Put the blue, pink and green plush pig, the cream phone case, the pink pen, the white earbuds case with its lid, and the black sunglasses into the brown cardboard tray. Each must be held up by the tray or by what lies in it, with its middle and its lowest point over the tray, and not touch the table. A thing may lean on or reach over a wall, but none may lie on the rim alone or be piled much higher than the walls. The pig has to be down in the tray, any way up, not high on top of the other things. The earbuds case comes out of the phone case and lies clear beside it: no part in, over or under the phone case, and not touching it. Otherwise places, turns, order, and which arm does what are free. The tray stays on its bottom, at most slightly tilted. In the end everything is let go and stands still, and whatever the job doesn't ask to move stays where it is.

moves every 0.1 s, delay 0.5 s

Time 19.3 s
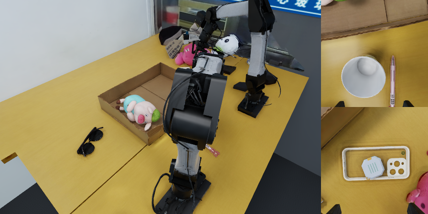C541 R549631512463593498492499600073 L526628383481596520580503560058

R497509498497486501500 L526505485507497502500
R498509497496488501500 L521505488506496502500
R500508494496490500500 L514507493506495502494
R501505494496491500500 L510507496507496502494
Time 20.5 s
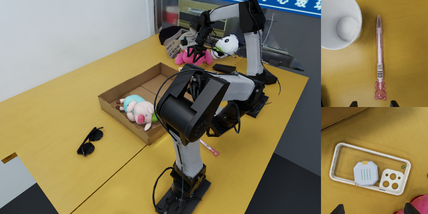C541 R546637515466593491464495593066 L547637370477593528581503558035

R502503493494497500500 L502499502504499501500
R502501493495498500500 L500498503504499501500
R502501494495499500500 L499497504503499501500
R502501494495499500500 L499497503503499501500
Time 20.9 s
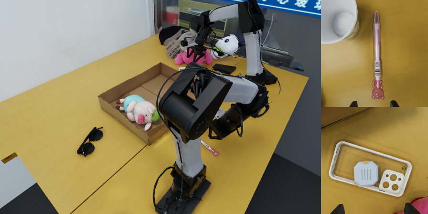C541 R546638515466594490461495592066 L549639369477593529581502558035

R502501496496500500500 L499497503503499501500
R501501497 L499497503
L499498502
L500498501
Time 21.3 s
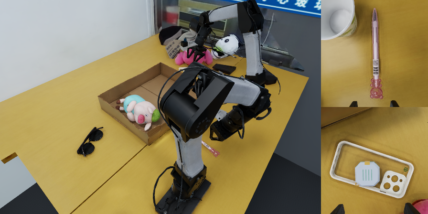C541 R546638515466593488459497591066 L549639369477593530581502558035

hold
hold
hold
hold
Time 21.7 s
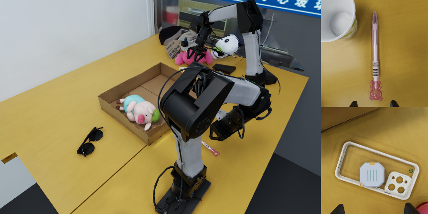C541 R546639514466593485459500591066 L549639369475592532581501559035

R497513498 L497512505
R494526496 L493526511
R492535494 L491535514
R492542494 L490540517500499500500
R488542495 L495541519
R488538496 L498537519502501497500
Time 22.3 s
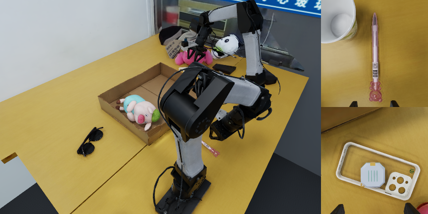C541 R546639514466593485459500591066 L549639370476591532581501559035

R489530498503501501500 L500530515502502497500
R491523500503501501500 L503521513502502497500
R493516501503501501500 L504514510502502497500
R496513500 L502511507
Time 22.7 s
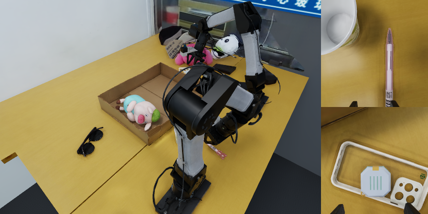C541 R545651512467593483459502591066 L544652373473591530579504561035

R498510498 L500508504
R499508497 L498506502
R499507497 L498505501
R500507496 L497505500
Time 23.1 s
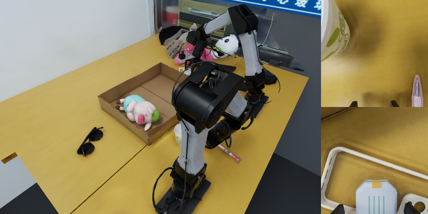C541 R543657512466593485459500591066 L545658376475591532580501560035

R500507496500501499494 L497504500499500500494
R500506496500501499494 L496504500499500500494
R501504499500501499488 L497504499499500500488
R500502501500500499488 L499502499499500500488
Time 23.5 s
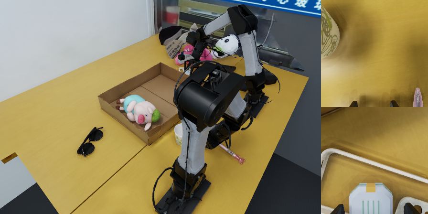C541 R542658512465593486459499591066 L545659376476591533580500560035

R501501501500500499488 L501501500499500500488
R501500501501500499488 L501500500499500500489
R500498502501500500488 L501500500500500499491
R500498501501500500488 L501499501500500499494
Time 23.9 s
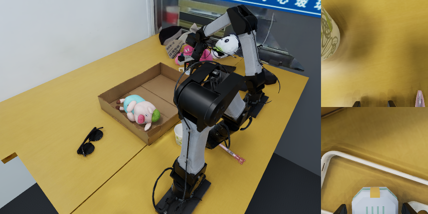C541 R542659511465593485460500592057 L544660376475591532580500560025

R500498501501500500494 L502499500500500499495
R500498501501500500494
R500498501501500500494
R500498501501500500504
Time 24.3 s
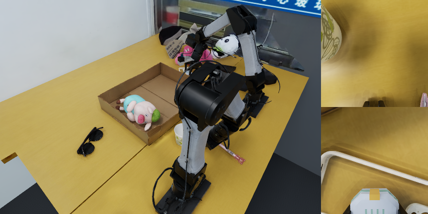C541 R542660511466593485460500592044 L544660376475591532580501560006

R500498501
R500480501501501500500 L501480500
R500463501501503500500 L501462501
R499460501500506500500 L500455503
